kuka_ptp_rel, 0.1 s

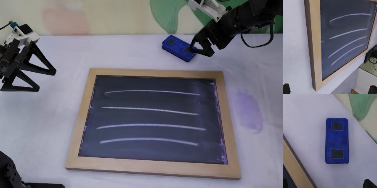R joints 18 101 73 -28 -19 -29, 405 -120 113, 39 48 -79, 79 -62 2, 94. L joints 19 93 67 -84 41 28, 238 273 136, -2 -71 -71, -3 -71 71, 93. Camera -72 14 534, 57 5 -82, 4 -100 -3

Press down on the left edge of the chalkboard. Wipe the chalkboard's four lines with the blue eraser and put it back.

R: PTP_REL {A1 -0.02, A2 0.05, A3 0.04, A4 -0.01, A5 -0.02, A6 -0.02}
R: GRIP(94.6)
L: GRIP(94.6)
